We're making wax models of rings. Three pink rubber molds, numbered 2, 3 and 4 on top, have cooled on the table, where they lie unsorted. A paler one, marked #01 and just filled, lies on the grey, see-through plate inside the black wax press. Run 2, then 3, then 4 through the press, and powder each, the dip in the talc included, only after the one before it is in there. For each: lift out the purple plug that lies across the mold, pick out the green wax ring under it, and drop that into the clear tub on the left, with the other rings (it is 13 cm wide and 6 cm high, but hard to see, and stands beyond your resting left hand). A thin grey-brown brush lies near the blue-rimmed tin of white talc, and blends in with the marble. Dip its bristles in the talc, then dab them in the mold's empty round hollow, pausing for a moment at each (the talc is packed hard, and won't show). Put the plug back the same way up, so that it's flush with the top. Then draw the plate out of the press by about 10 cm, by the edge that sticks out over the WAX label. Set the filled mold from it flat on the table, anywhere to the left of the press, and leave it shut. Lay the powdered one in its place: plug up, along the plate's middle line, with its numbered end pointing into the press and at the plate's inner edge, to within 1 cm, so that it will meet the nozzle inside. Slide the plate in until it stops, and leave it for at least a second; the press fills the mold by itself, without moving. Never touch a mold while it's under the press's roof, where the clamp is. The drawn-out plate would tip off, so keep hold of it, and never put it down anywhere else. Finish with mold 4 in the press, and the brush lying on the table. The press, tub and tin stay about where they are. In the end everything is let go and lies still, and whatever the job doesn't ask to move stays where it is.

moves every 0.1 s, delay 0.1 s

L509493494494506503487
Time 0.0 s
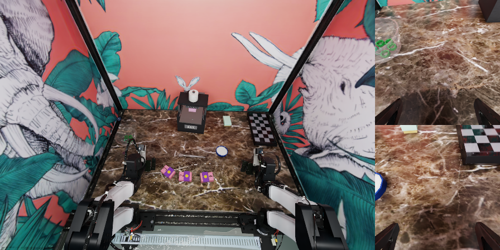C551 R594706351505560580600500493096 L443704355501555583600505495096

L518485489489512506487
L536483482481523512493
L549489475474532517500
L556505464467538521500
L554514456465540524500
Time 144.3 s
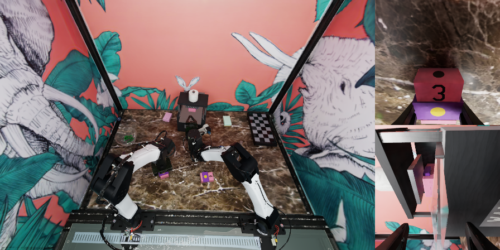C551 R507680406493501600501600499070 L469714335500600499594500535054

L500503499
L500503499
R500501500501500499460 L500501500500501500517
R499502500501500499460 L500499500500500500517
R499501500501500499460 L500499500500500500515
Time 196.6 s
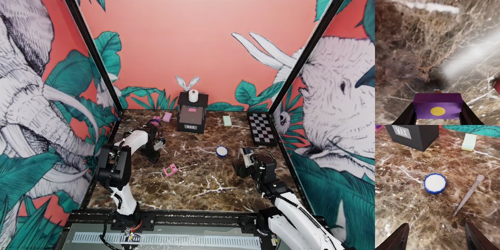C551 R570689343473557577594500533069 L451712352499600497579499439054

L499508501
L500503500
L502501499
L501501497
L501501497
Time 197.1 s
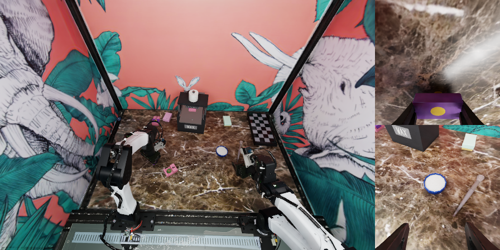C551 R570689343473557577594500533069 L451714353499600499579500439054

L500501497
L500501497
L500501497
L500501497
hold
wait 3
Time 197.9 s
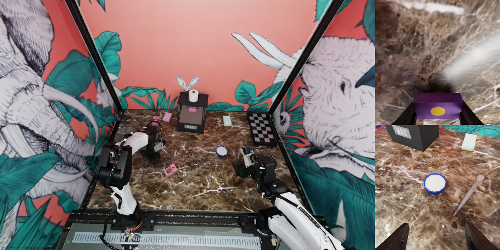C551 R570689343473557577594500533069 L451715353499600500579500439054

hold
hold
L500500500499500500515
L500499502499500500515
L500479501498500500513
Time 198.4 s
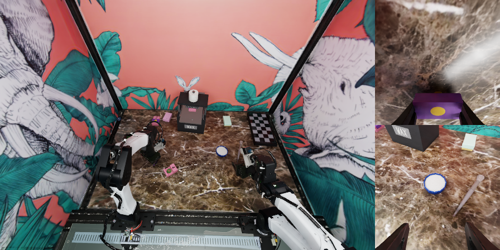C551 R570689343473557577594500533069 L451715353499600500579501439067

L500460500
L513447495500504500500
L526442488501508499500
L545455469500516500500
L555470458498521500500
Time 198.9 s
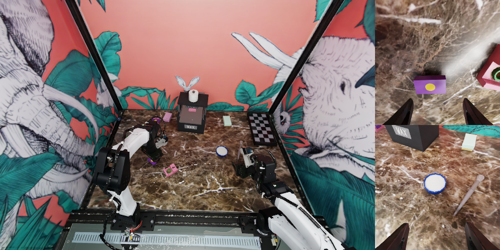C551 R570689343473557577594500533069 L457702351499600500575501434068

L555486461498521500500
L548496470500518500500
L528511483499510500500
L513521493499504500500
L503516501
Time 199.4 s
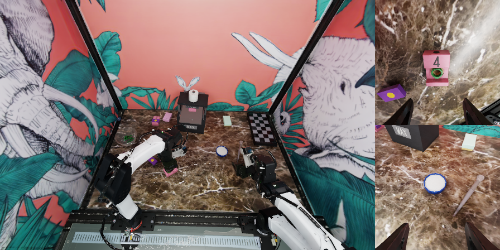C551 R570689343473557577594500533069 L476700336498600498553499415068

L503509505
L503501508502500499500
L502498507502501499500
L501498505
L500498505
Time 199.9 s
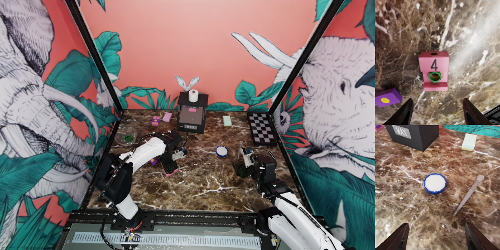C551 R570689343473557577594500533069 L476702336498600499553500415068

L500498505
L500498505
L501498505
L501498505
L501498505
L501498505
L501498505
L501498505
L501498505
L501498504
L501498504
R506494506497506500470 L500509506501498500467
R511489511494512500470 L499520508500495500467
R521494532492525501484 L499528507500495500483
R528501550490536502500 L497532504499495501500
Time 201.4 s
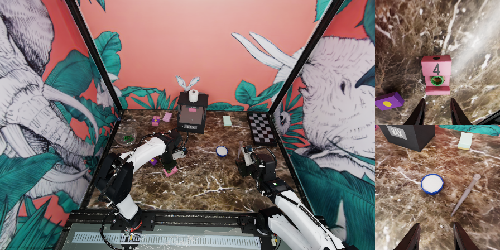C551 R572687345478559577596501527040 L477704338499600500553500415035

R534517560489545501500 L498529502499496500500
R538520565492549499500 L500524503500497500500
R533517558498544498500 L499521502
R529516551503537497500 L499520500
R521521527503525497500 L498515499
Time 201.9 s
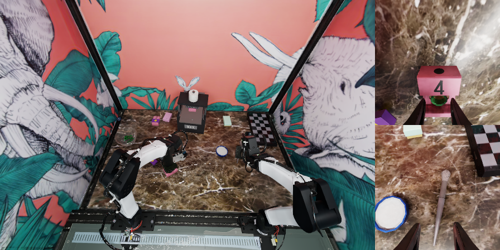C551 R583699366516574566598499478040 L477713338499600499554500416035

R515526510501515497500 L498510499
R509516502501508498500 L499506498
R506509500501505498500 L499504497499500500500
R501499504502502500500 L499504497
R497493508503500502500 L499504497
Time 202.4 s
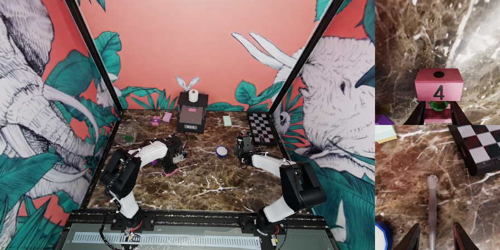C551 R587705370527573563593497463040 L476714338499600499554500416035

R496494506 L499504497
R497495505 L499504497
R497495505 L499504497
R498495505 L499504497
R498495505 L499504497
R498495505 L499504497
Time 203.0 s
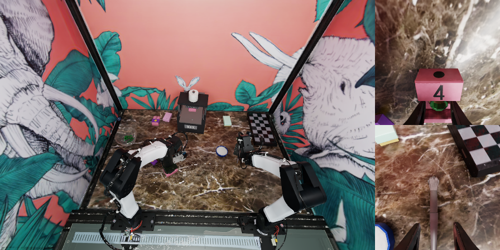C551 R586705371527572564593498463040 L476714338499600500554500416035

R498495505 L499504497
R498495505 L499504497
R498496504 L499504497
R499498502 L499504497
L499504497
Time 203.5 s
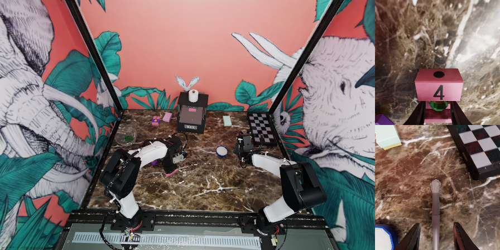C551 R586704372526571565593499464040 L476714338499600500555500416035

L499504497
L499504497
R500514498499499499500 L500501499500500500465
R500526497498497498500 L501499501500500500465
R500534496497497498500 L501499501500500500479
R501538493496497498500 L501499501500500500479
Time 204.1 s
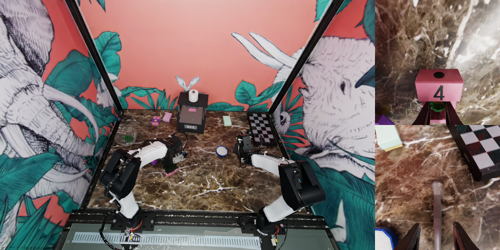C551 R586706373526571566593500464040 L477714338500600500555500416021

R501531495498497498500 L501480501501500500479
R501525497 L500461501
R501522497 L495445506502501499490
R501520497 L490436511504501498490
R502515496498499498500 L471448524506500497490
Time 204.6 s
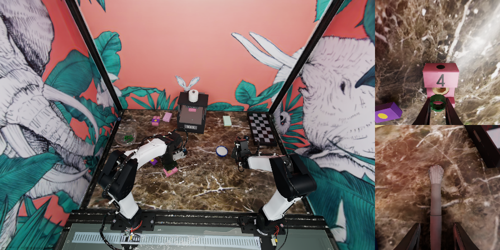C551 R586716372525572565594499465040 L477705340501600502554501416021

R502515492496499498500 L455465534507498497490
R502511494496499499500 L440483542507497498490
R501506497498499500500 L436490547508498498490
R501506497 L437491552510499499490
R500506497 L438491556511500499490
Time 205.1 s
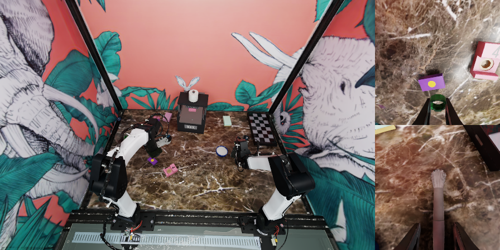C551 R585716373524570567594501465040 L455696355502599510563507423021

R500506497 L438491558511500500490
R501506497 L437489558512499501490
R501506497 L435489558512498504490
R500506497 L432490556512498506490
R500506497 L432491555511497507490
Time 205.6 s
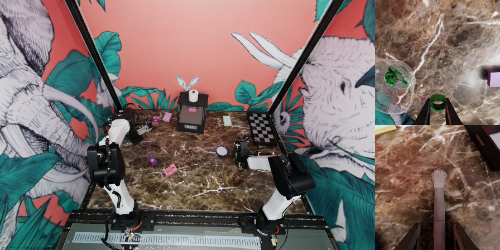C551 R585716374524570567594501465040 L427695376498598522569517430021

R500506497 L432491555510496507490
R501506497 L442499548509497507490
R501506497 L452509541508498507490
R500506497 L472522521503499504490
R500506497 L486529511
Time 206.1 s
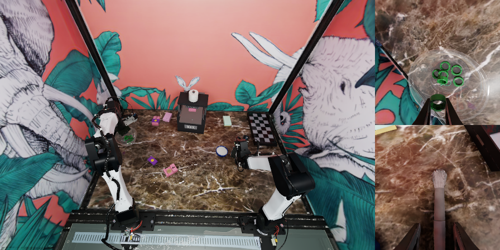C551 R585716374524570567594501465040 L404697393490595531572528437021

R500506497 L494520506501500502490
R500506497 L497511504
R500506497 L500500505501500501490
R501506497 L504497504501501499490
R501506496 L504498502
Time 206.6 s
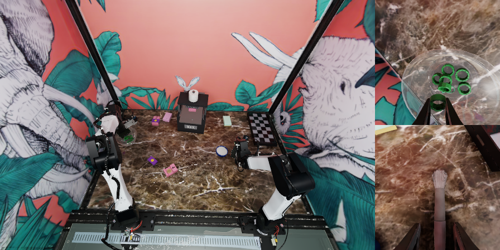C551 R585716374524570567594501466040 L402703394489595531572529437021

R501506496 L503498502
R501506496 L502498502
R501506496 L502498502
R501506496 L502498502
R501506496 L503498502
R501506495 L503498502
R501505495 L502498502
R501505495 L502498502
R501505495 L502498502
R501506495 L502497502
R501505495 L501498502
